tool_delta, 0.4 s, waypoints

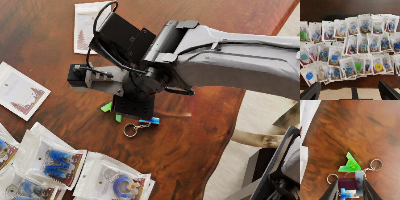R -53 703 243, -34 94 3, 11 0 99, 40. L -256 453 -174, -38 89 26, 53 -2 85, 92. Camera 758, 0 94 33, 100 0 0

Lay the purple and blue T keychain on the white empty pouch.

R500500494501498501494 L500500500
